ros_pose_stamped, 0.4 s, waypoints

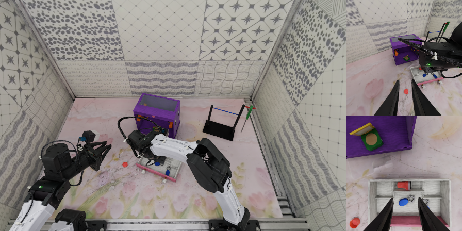R 306 0 69, 40 -17 -90, -40 -92 0, 47. L 253 201 239, 78 -54 -33, -57 -82 -2, 25. Camera -117 -56 884, 63 -1 -78, -1 -100 1
right_pose: {position: {x: 0.3055, y: 0.0003, z: 0.0691}, orientation: {x: 0.954, y: -0.199, z: 0.219, w: 0.043}}
right_gripper: {position: 0.0473}
left_pose: {position: {x: 0.2530, y: 0.2007, z: 0.2390}, orientation: {x: 0.776, y: -0.249, z: 0.555, w: 0.167}}
left_gripper: {position: 0.0250}

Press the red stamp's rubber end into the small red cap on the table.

right_pose: {position: {x: 0.3135, y: -0.0011, z: 0.0578}, orientation: {x: 0.953, y: -0.203, z: 0.222, w: 0.045}}
right_gripper: {position: 0.0485}
left_pose: {position: {x: 0.2529, y: 0.2007, z: 0.2390}, orientation: {x: 0.777, y: -0.248, z: 0.555, w: 0.168}}
left_gripper: {position: 0.0258}
